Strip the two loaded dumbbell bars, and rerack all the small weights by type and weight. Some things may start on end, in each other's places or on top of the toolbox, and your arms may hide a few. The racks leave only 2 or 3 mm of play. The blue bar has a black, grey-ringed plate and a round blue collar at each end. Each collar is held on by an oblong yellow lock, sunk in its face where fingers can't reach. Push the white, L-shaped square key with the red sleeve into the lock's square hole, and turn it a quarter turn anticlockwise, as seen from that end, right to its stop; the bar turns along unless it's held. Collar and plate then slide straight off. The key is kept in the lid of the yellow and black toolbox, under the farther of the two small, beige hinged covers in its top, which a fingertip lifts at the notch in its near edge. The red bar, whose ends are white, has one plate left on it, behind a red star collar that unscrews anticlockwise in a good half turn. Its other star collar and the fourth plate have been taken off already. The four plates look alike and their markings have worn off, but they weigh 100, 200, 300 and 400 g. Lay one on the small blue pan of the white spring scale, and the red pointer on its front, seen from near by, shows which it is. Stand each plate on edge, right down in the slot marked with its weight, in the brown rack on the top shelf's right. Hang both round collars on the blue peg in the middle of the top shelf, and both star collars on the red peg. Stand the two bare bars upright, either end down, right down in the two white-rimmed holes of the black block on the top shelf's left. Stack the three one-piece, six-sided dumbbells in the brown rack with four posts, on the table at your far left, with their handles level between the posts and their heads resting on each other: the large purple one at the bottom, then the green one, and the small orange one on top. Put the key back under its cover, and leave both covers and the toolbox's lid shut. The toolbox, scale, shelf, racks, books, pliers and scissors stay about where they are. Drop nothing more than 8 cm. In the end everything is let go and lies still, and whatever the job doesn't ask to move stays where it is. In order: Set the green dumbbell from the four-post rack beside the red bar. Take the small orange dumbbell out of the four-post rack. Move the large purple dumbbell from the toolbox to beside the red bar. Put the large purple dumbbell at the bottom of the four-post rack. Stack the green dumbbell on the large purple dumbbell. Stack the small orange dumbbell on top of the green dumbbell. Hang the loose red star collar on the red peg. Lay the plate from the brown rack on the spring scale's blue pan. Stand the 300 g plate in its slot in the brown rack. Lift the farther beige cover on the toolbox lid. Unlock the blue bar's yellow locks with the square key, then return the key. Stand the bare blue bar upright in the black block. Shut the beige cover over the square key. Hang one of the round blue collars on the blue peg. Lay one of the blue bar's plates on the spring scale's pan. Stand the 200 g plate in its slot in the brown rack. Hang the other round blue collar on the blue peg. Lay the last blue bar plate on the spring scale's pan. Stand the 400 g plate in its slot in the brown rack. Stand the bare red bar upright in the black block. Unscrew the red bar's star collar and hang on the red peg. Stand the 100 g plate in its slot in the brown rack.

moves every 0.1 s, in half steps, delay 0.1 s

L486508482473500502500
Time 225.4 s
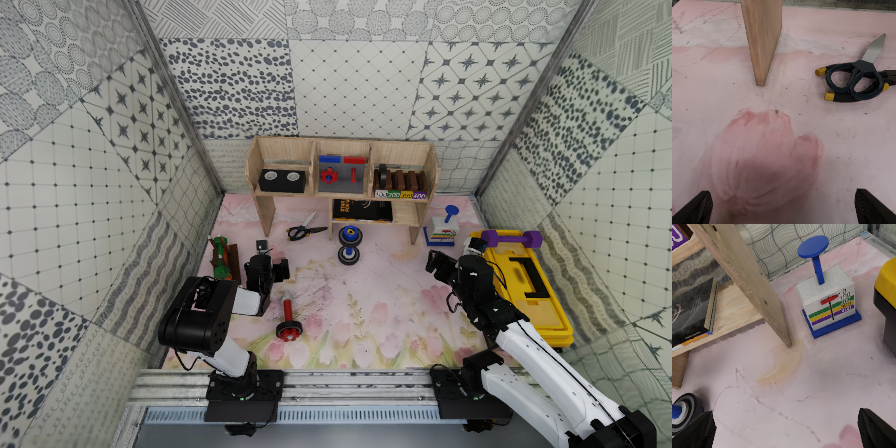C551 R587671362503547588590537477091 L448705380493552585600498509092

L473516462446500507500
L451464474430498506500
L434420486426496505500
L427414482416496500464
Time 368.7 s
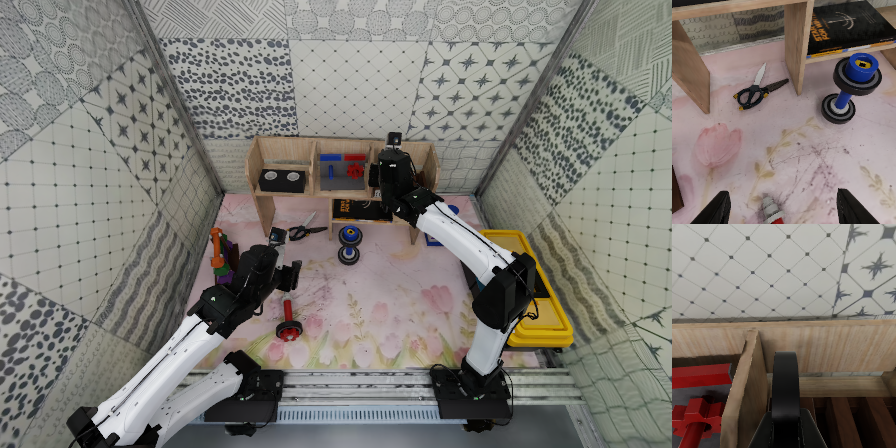C551 R542626417505525597600502494016 L473655351523557579596501471068

R504478494508502504490
R504482494505500503490
R504484494
R504490494
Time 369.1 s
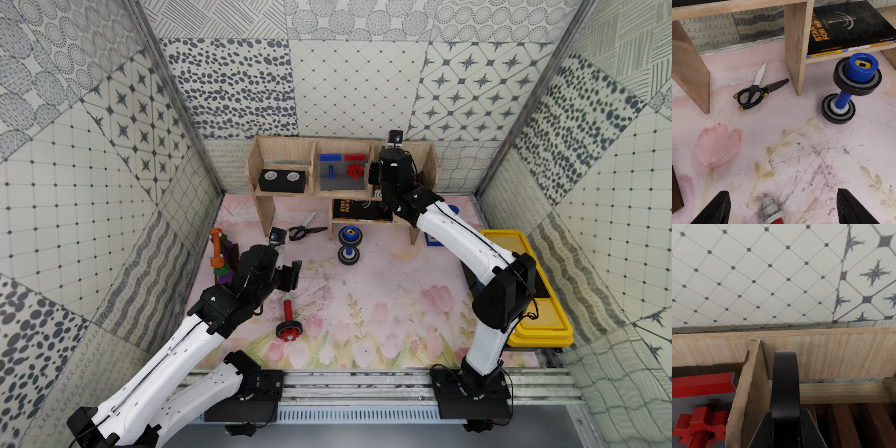C551 R542624417505523597600504494016 L473655351523557579596501471068

R504492494
R504492494
R504492494
R503496495
hold
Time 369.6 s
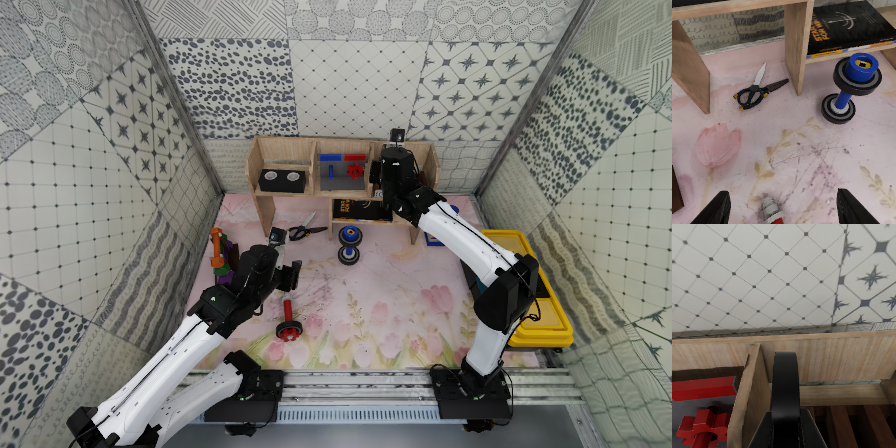C551 R542622416505522598600505494016 L473655351523557579596501471068

R498510501
R499512503
R499512503
R499512503
R499512503
R499510503
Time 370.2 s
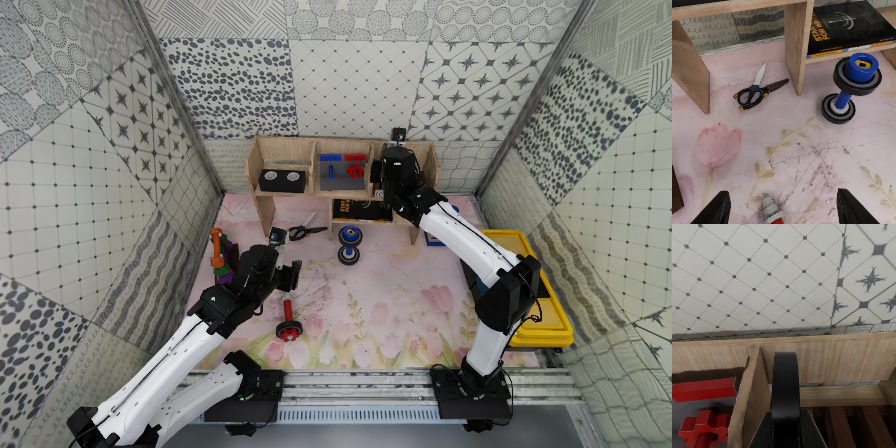C551 R543621416505521598600505494016 L473655351523557579596501471068

R499508503
R499506503
R499506503
R515490474500506513490
R533474447502514525490
R558442414507520542490
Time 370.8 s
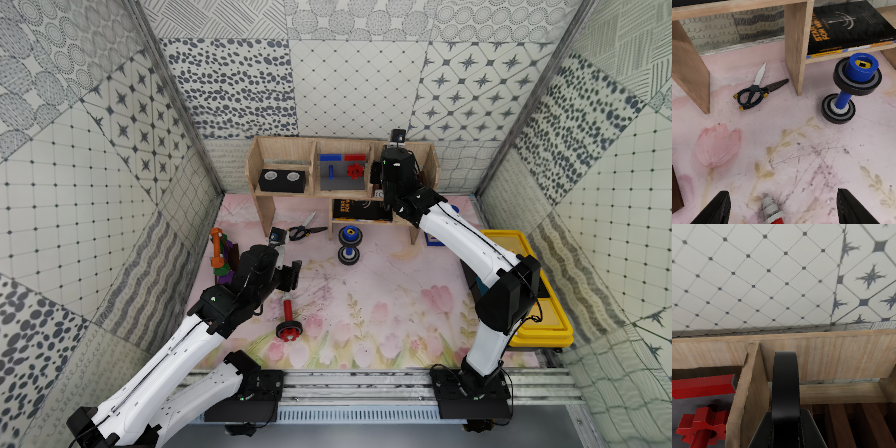C551 R544623414505523597600507493016 L473655351523557579596501471068

R576404391514526556490
R593382386521530565490
R601386391524534566490
R620420415524540566490
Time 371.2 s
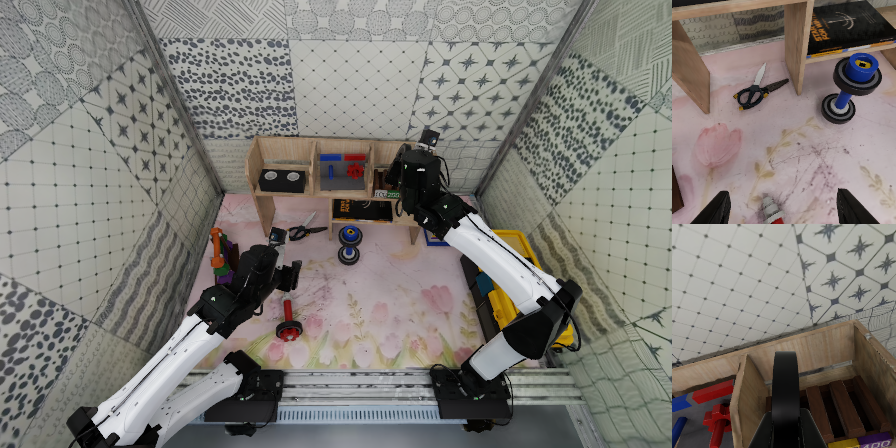C551 R554608400510517598594531485016 L473655351523557579596501471068

R631456438520544563490
R644492464520550561490
R656504476524556562490
R647516486533556563490
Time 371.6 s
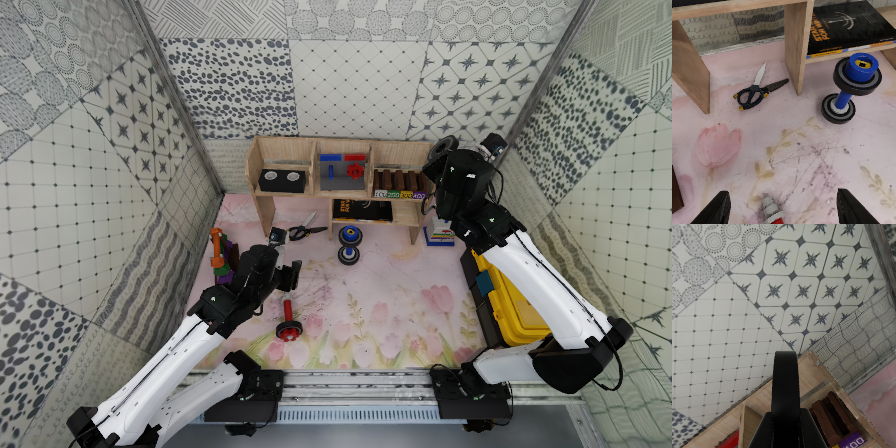C551 R578597388532508595571564471016 L473655351523557579596501471068

R632514493544552564490
R597548519550546562490
R569580545551540561490
R544614559553532559490
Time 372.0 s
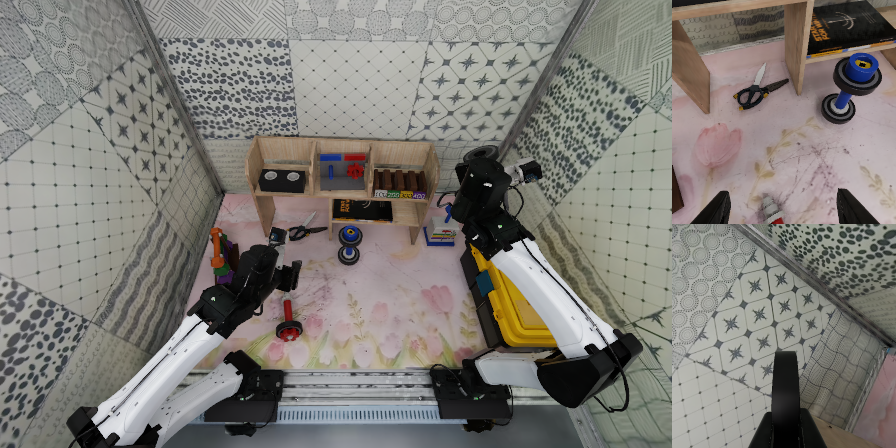C551 R596602388553503585545584468016 L473655351523557579596501471068

R529632569554528556490
R522642568553524554490
R523640564555524552490
R525632557553522546490
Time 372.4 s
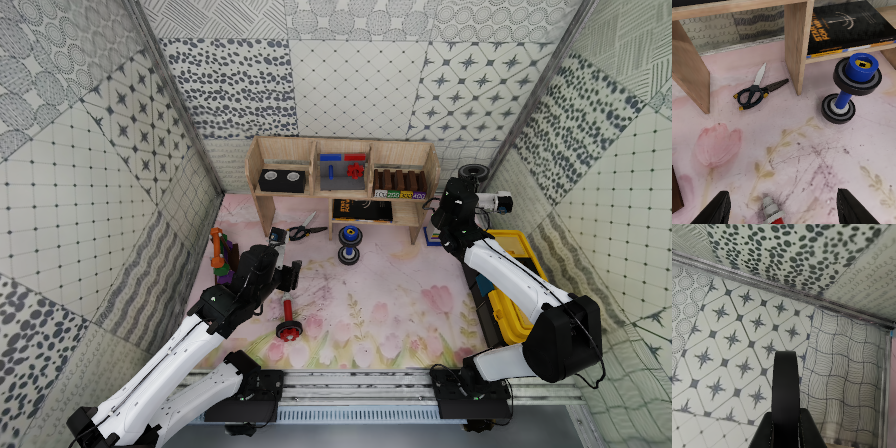C551 R601626398565502576520596481016 L473655351523557579596501471068

R526632553547522540490
R519626538530516526490
R511622526513508515490
R505606515504504507490
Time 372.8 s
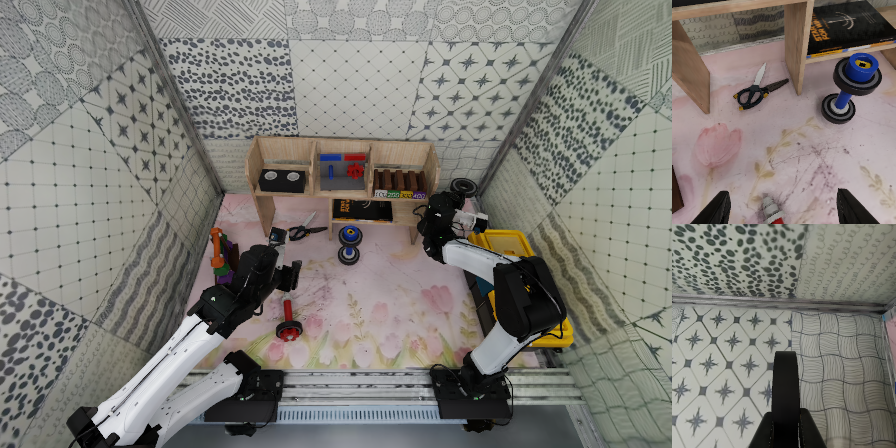C551 R605651405573501569502600496016 L473655351523557579596501471068

R501594515501502502490
R500576513
R501566510
R502546506
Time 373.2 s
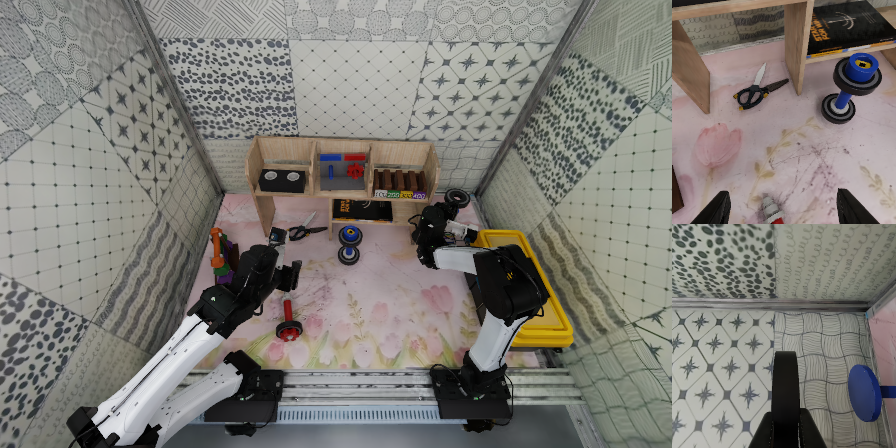C551 R604660406573500568501600498016 L473655351523557579596501471068

R503532503
R503528503494500500490
R501530504491500499490
R502532506489498499490
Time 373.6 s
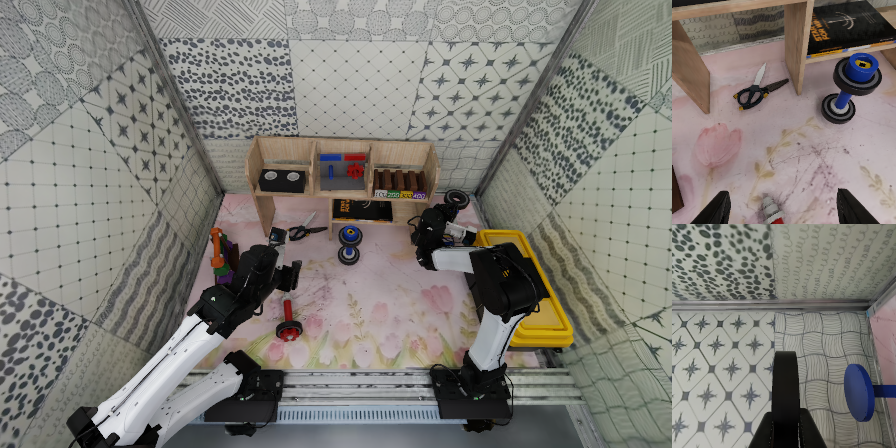C551 R605661406573499568501600501016 L473655351523557579596501471068

R502532506489498499490
R502532506489498497490
R501530504491500497490
R499522503493498498490
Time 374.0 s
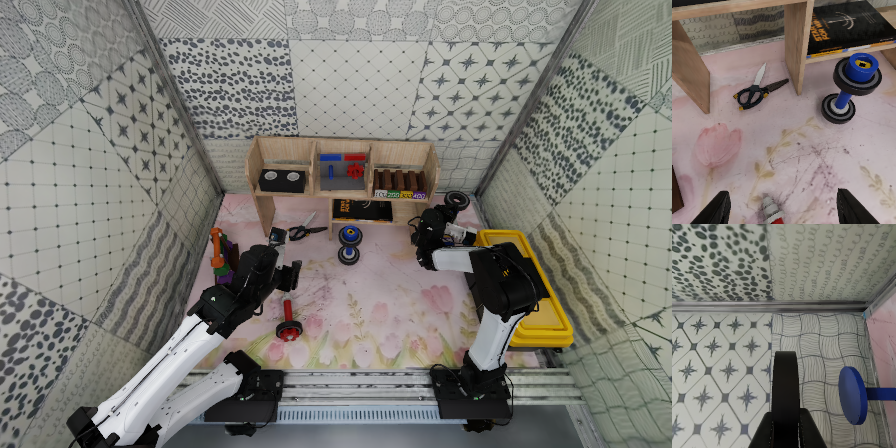C551 R605664406574501567501600498016 L473655351523557579596501471068

R499510503
hold
R499494503
R498492501
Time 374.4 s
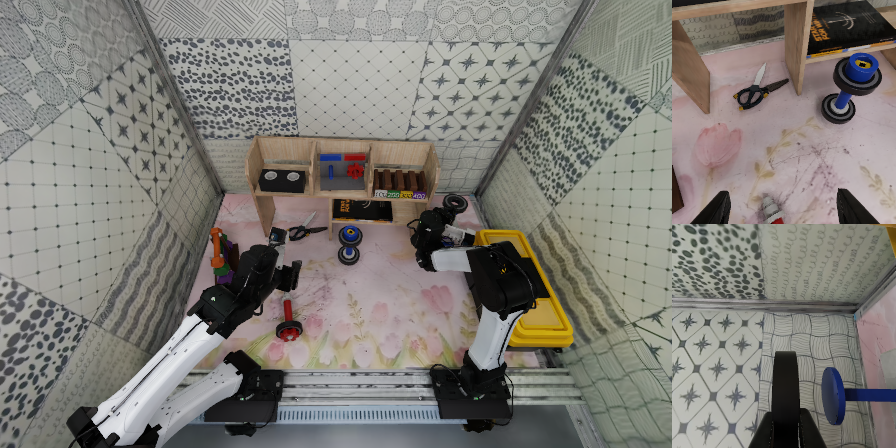C551 R605666407573502568501600496016 L473655351523557579596501471068

R498492501
R500494500
R500494500
R500494500
R500494500
R500494500
R500494500
R500494500
R500494500
R500494500
R500494500
R500494500
R494498500504498501490
R487502500507496502490
R487518500505496503490
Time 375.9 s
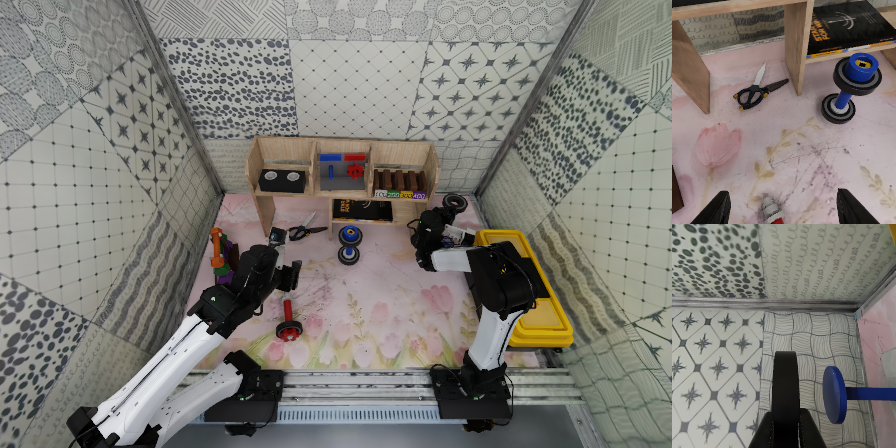C551 R605665407573501568501600497016 L473655351523557579596501471068

R491540499
R493562498
R492574501492498496490
R492566501491498497490
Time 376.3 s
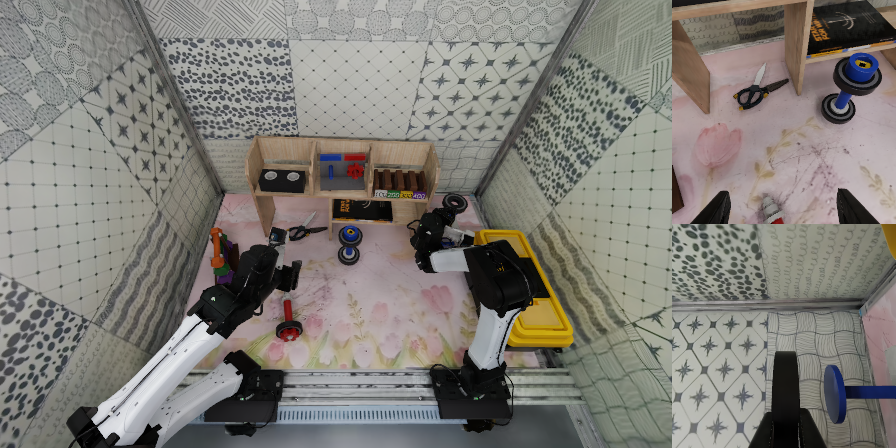C551 R605668407573500568500600501016 L473655351523557579596501471069

R494552500493498498490
R493542498
R493542498
R493546498493498498490
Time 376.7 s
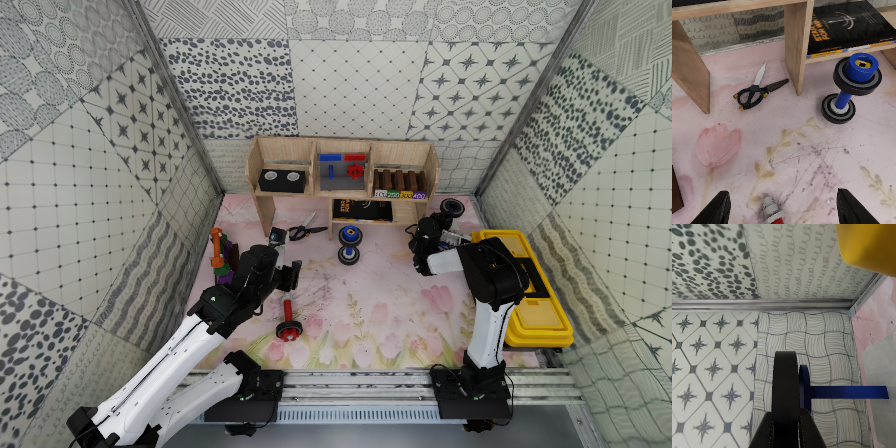C551 R605673407573500568500600500016 L473655351523557579596501471069

R492544496492498496490
R492542496493498498490
R492546496492498496490
R492544496491498497490
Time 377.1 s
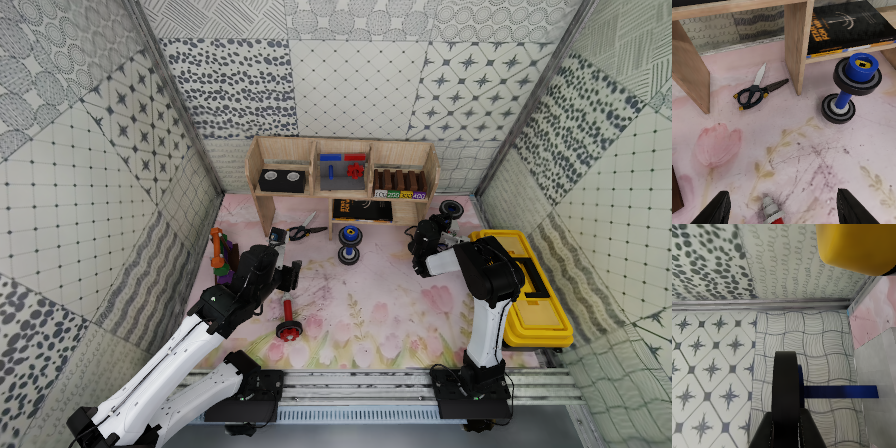C551 R605675407573499568500600501016 L473655351523557579596501471069

R492540496491498497490
R492536496488498495490
R494536496488498495540
R492536496488498495540
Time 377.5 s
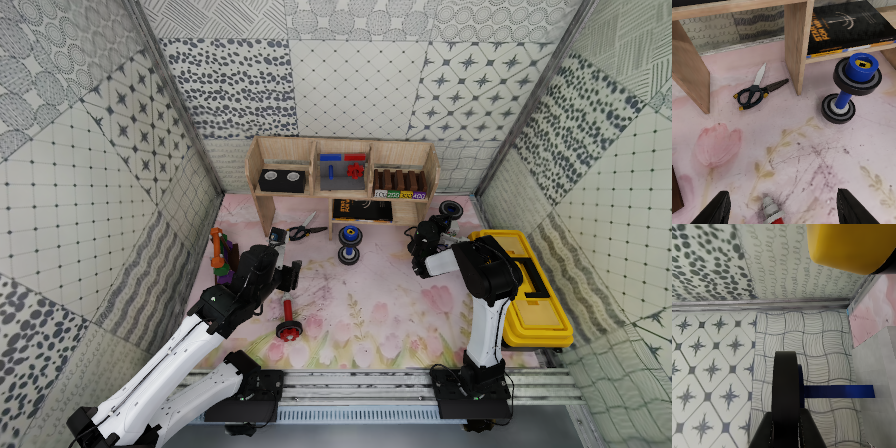C551 R605675407573499568499600503021 L473655351523557579596501471069

R492538496486498496538
R493542498484498495510
R495538497485498494505
R499530498486498496500
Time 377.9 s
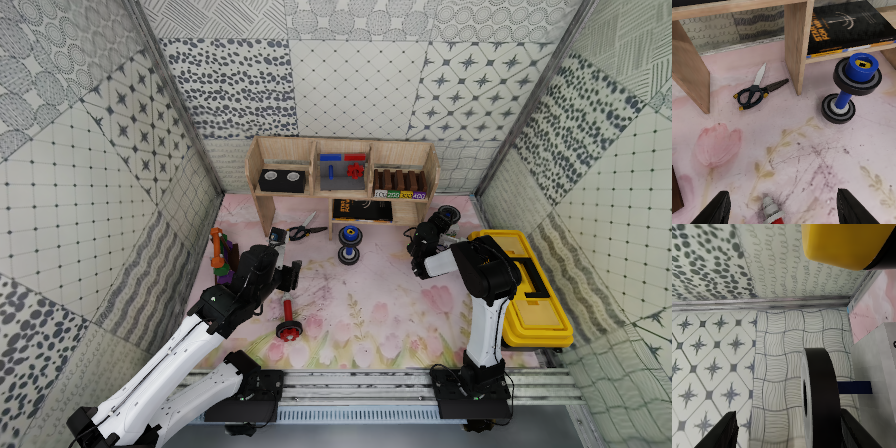C551 R604677407573499569499600502063 L473655351523557579596501471069

R501520497491500497500
R500506500495500497500
R503502501
R504500501
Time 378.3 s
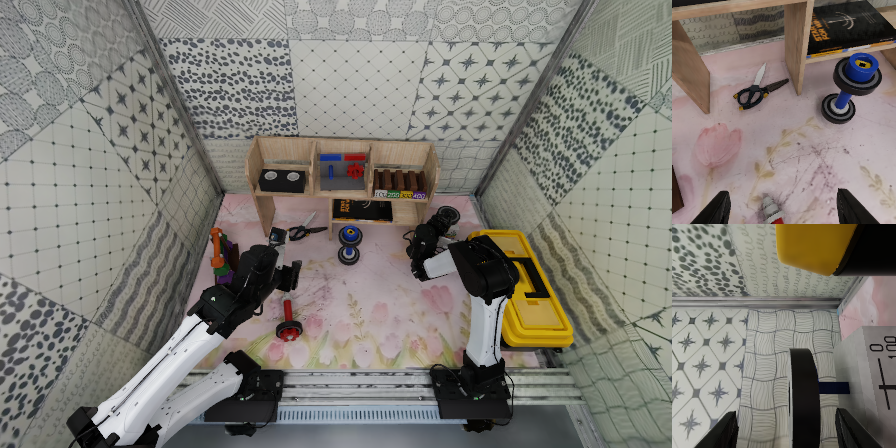C551 R604679406572501569500600498063 L473655351523557579596501471069

R504500501
R506500500
R506500500
R506500500
R506500500
R506500500
R504500499
hold
R506500504500502500473
R512500511503502501473
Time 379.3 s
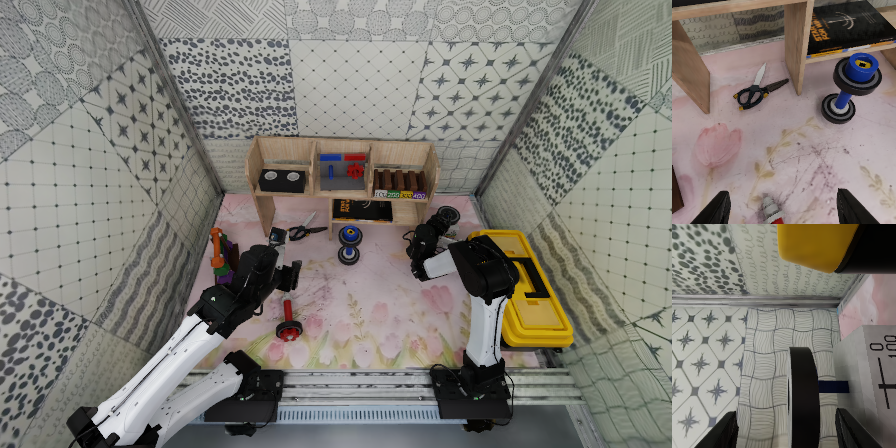C551 R604680406572501569501600498057 L473655351523557579596501471069

R510500511503502501485
R509496516
R504492520507500502500
R501488516507500502500
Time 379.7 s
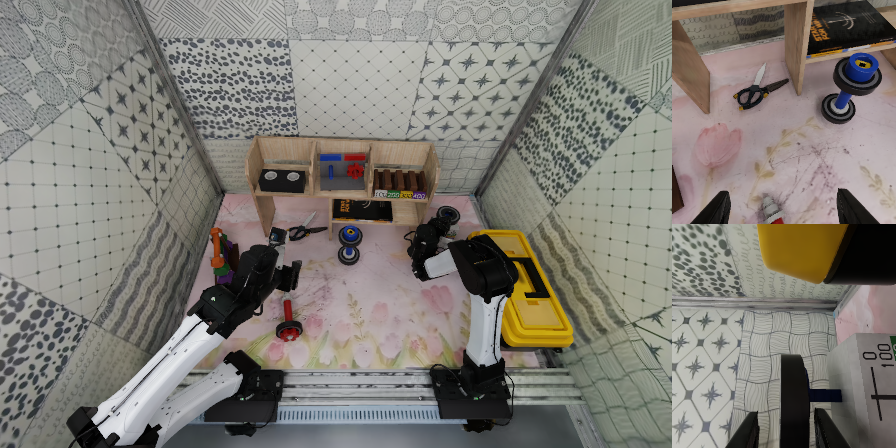C551 R606681407573502569501600496036 L473655351523557579596501471069

R502490512507500502500
R502492506505500503464
R501496502504500501464
R501500497503500501485
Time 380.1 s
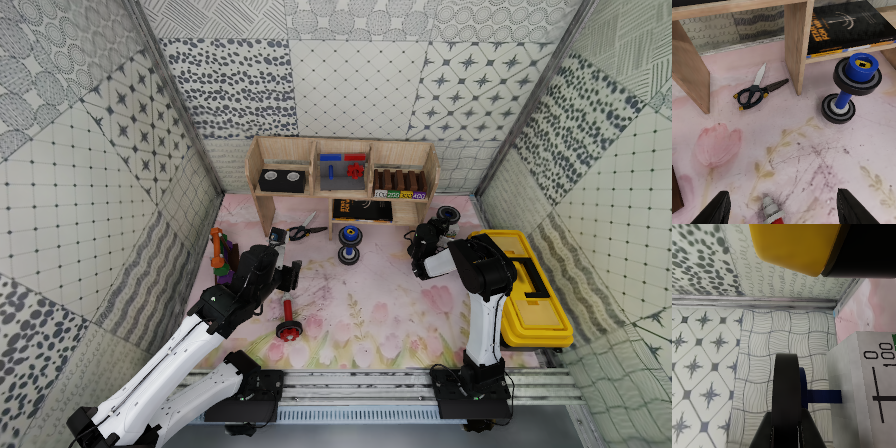C551 R606682408572502569501600496015 L473655351523557579596501471069

R501500497503500501485
R501500497503500501485
hold
hold
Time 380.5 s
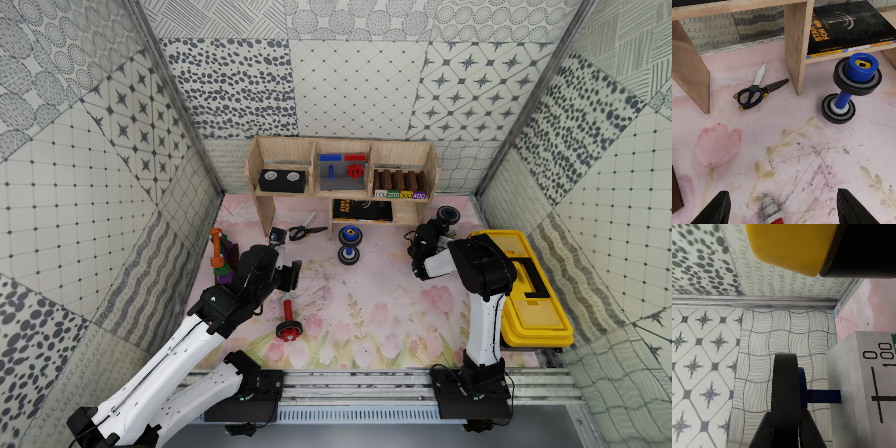C551 R606682408572502569501600496016 L473655351523557579596501471069

R497476497500502500490
R494454496
R494422494497502499490
R494388494
R489370493497498497490
R485364494494496494490
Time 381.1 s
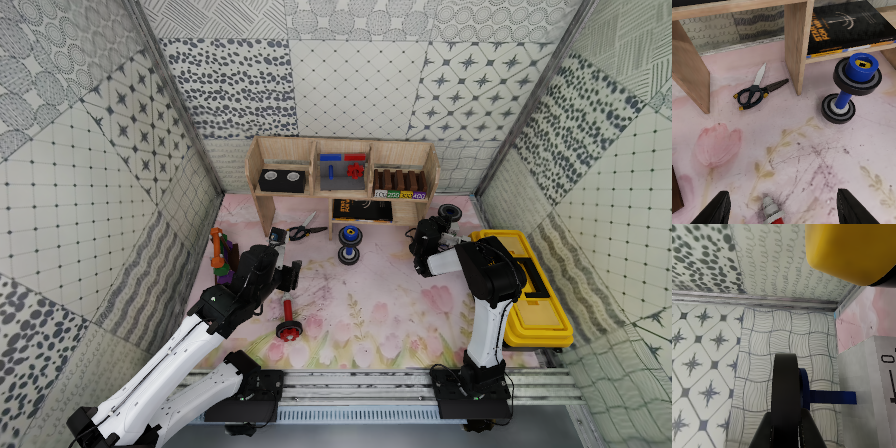C551 R606675407572505569504599489016 L473655351523557579596501471069

R481354481479488480490
R477340468464480467490
R477322449456472455490
R477312436452468450490
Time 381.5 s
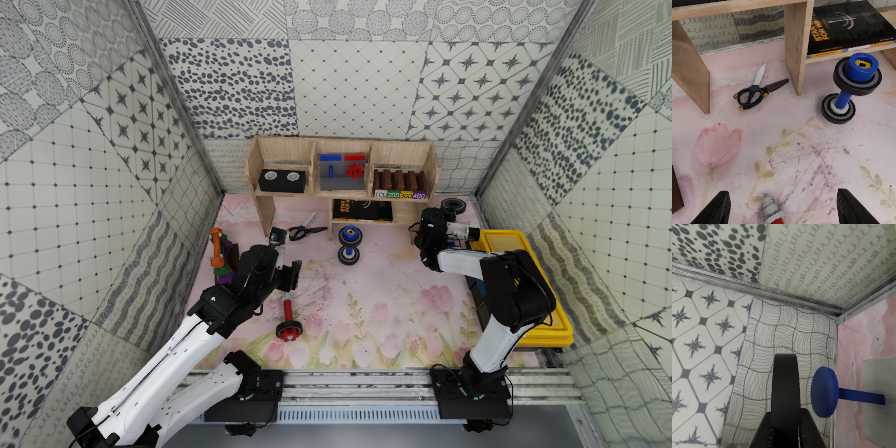C551 R604662403568510573517594471016 L473655351523557579596501471069

R480312431451466447490
R479314429450464445490
R480316425452462444490
R480318420456462443490
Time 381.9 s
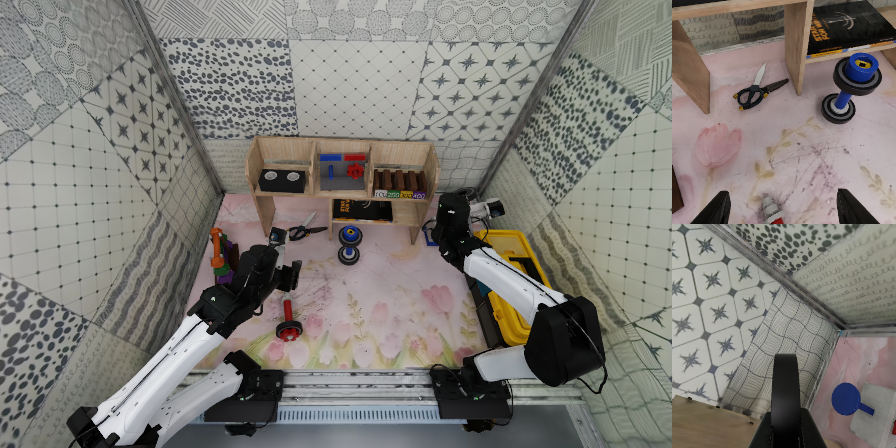C551 R601638394557516581546575453016 L473655351523557579596501471069

R471324425463458445490
R463330430469456445490
R429370462473448444490
R402406490475444443490
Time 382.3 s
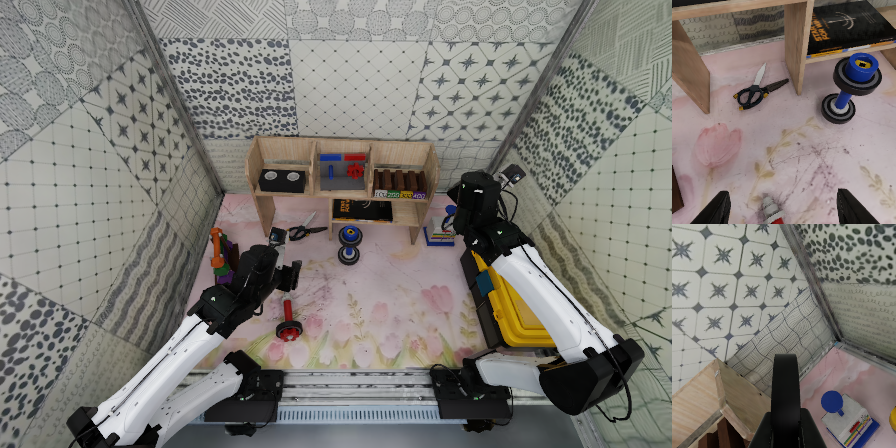C551 R593614386541522589578543453016 L473655351523557579596501471069

R373444512479438442490
R357464526483436442490
R358466529492438450490
R366446529504444461490
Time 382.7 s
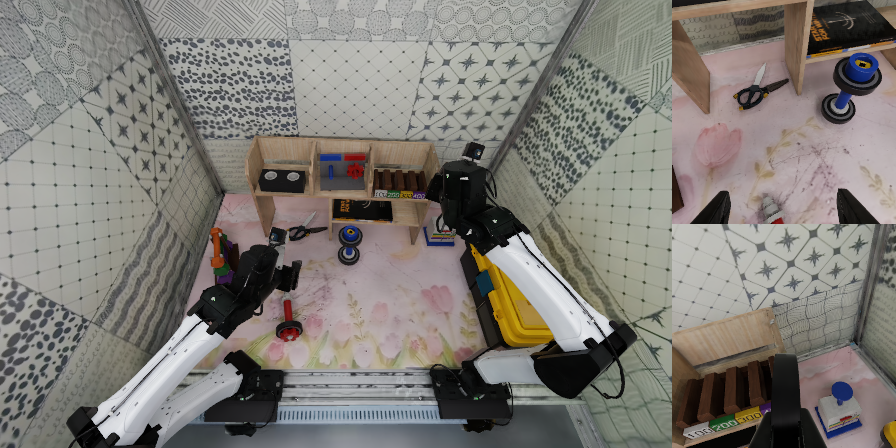C551 R570618390516534593598506480016 L473655351523557579596501471069

R417442542515464482490
R463448554523484499490
R499440568526498510490
R515422579531504517490
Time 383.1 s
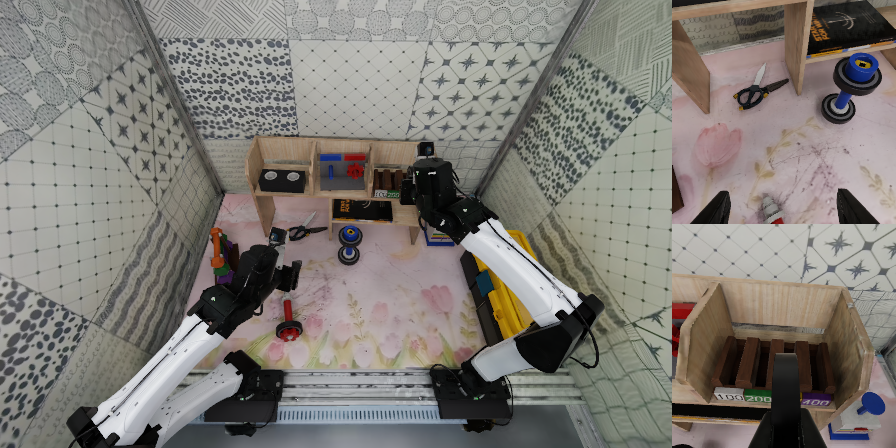C551 R559624396505540592600493498016 L473655351523557579596501471069

R516416583531506517490
R512410582533506519490
R506404563535504518490
R503402549535502518490
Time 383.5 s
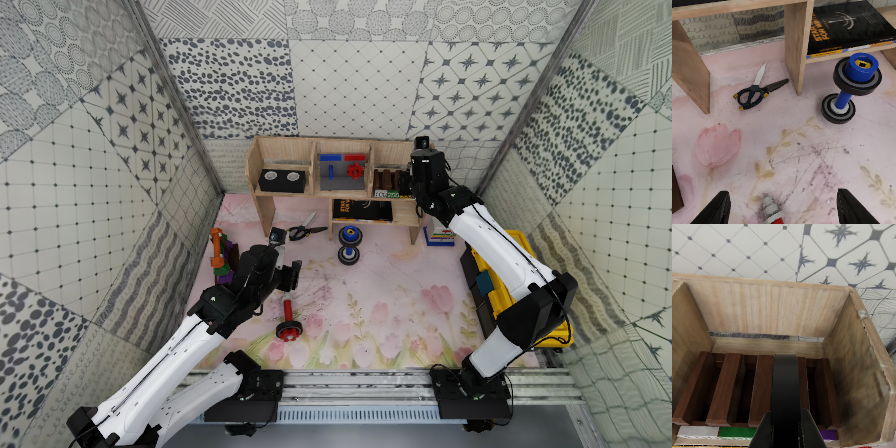C551 R562629409508542590600492495016 L473655351523557579596501471069

R501404529533502517490
R503398516535502516490
R505392509535504516490
R504388507535504518490
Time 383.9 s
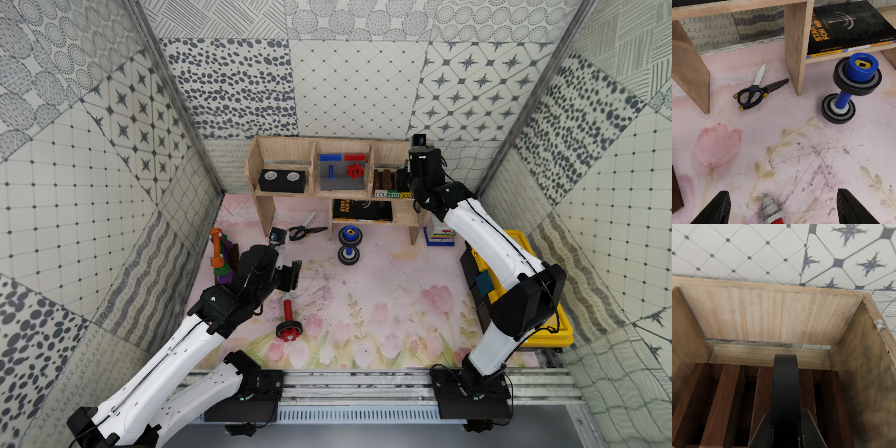C551 R561631413507543590600492496016 L473655351523557579596501471069

R506390506535504518490
R506390506535504518490
R506400504532504515490
R504418501527504512490
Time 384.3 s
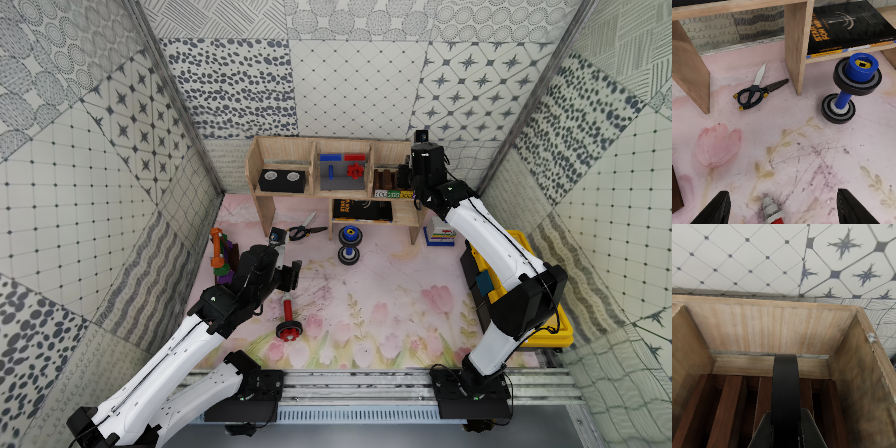C551 R561626414506539592600494496016 L473655351523557579596501471069

R504440499520502510490
R504458494515502508490
R506470494510502505490
R504480494505502503490
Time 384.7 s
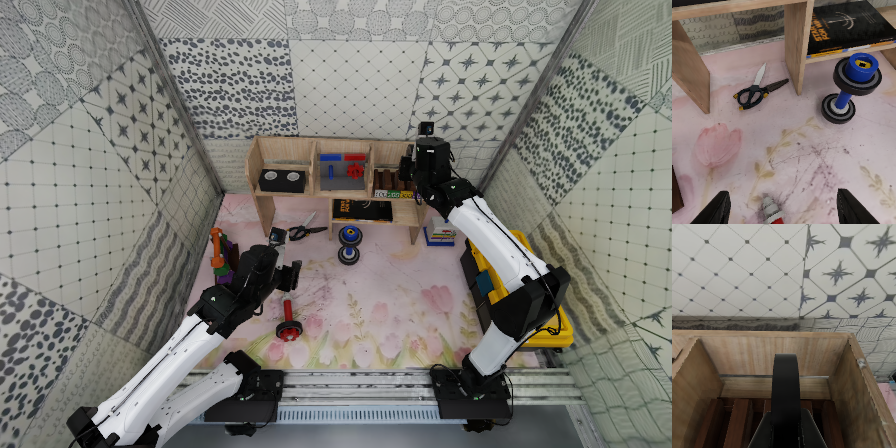C551 R561619415505531595600499495016 L473655351523557579596501471069

R503494497
R500508500
R498512501
R498512501
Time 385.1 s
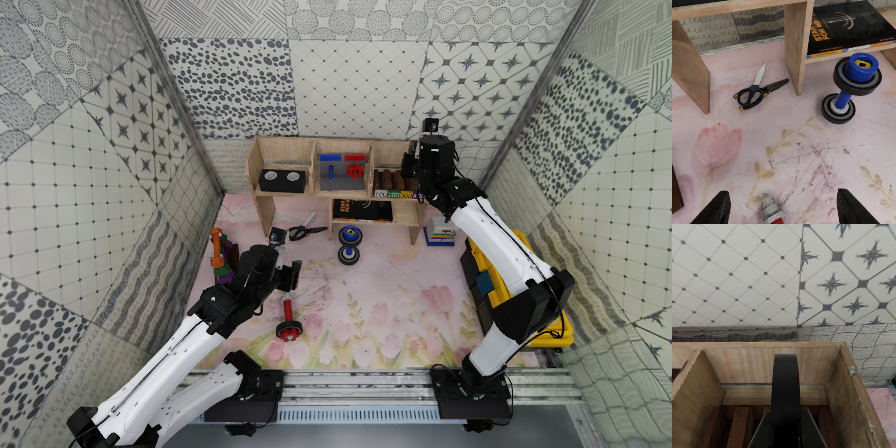C551 R562616414506528596600500494016 L473655351523557579596501471069

R498510501
R499510503
R499510503
R499510503
R498508501
R499508503
R499506503
R499504503
